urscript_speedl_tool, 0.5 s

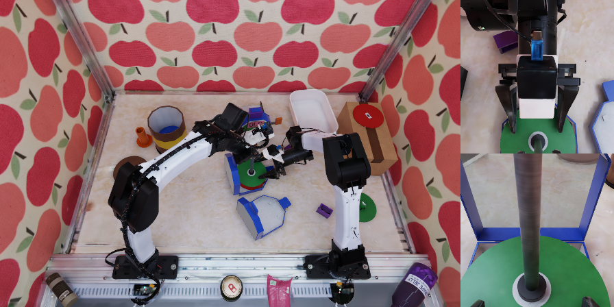R 116 911 478, -92 32 -24, -26 -1 97, 65. L 91 774 469, 64 75 19, 28 1 -96, 20. Camera 963, 1 86 51, 100 -1 0

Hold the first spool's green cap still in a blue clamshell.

speedl(in_tool([0.002, -0.001, 0.000, 0.00, 0.01, 0.01]), a=5) # right
rq_move(77) # right
speedl(in_tool([-0.022, -0.003, -0.010, 0.74, -0.03, -0.89]), a=5) # left
rq_move(255) # left
